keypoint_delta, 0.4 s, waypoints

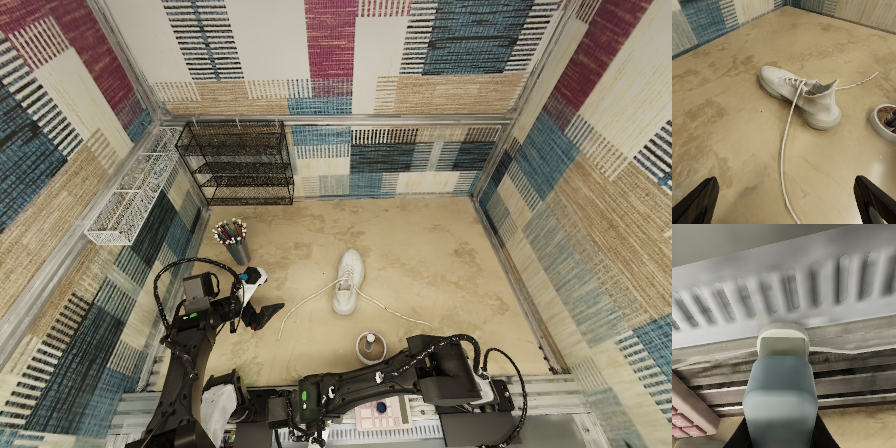R -34 850 114, 5 98 18, -99 2 16, 26. L -182 705 344, 72 43 55, 61 -2 -79, 92. Camera 879, -1 77 64, 100 1 0

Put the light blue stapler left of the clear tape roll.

R506466516489501503506501498 L500500500503500496497500503
